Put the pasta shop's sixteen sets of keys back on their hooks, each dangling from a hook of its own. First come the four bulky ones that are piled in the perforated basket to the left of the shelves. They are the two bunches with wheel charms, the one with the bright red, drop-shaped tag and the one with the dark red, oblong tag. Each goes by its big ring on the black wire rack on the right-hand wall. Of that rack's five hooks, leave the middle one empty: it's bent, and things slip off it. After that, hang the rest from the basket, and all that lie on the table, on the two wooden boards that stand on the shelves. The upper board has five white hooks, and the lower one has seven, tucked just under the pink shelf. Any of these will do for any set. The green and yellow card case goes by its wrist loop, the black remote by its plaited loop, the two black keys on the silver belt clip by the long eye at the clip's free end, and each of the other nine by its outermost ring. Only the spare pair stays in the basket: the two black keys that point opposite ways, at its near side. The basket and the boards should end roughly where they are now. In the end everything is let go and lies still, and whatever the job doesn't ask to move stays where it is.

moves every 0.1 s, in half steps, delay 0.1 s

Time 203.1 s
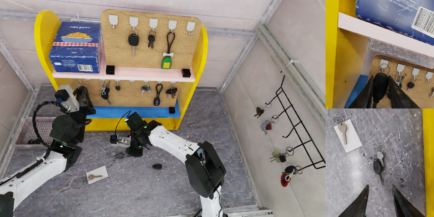C553 R484701330460592497499503600048 L439632363491483598596472504030

L502508500
R478508504508492505500 L507512509
R455518508511484509500 L511514517
R449534504511482507500 L512518521
R454542500507486507500 L510514523
R468540499504492504500 L505502514
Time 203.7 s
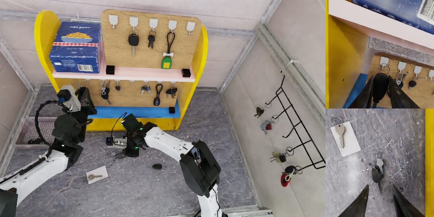C553 R477706330458591498491499600048 L439636366491486599596473505030

R476534502 L503492508
R490530495498500500500 L504488504
R501528486494500495500 L504488504
R505518486495500494500 L502488504
R507512491494502495500 L502488504
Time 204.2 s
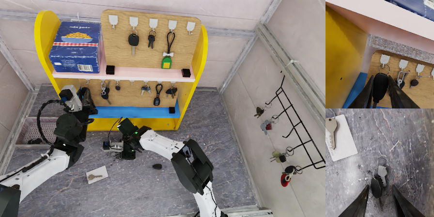C553 R475712329458591496489499599048 L439637366491486599596473505030

R507508493 L502490504
R509508493 L502494502
R509506493
R509506493
R509506493
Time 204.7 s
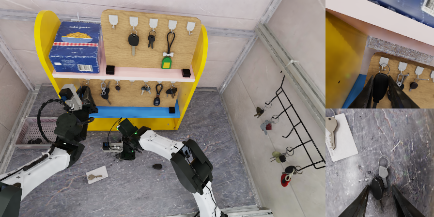C553 R475712329458591496489499599048 L440635367491484598596473505030

R509506493
R509506493
R508506495
R506506495
R506506495
